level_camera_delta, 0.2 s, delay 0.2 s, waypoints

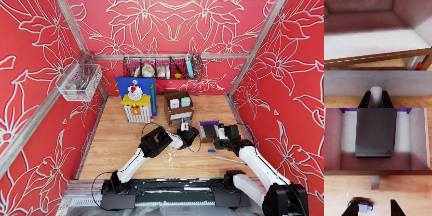R 353 785 389, -3 87 50, 100 0 6, 42. L 146 831 557, -3 33 94, 100 0 3, 14. Camera 862, -1 75 66, 100 1 0

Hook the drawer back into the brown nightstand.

R500500500501500500501 L491503504498500500486
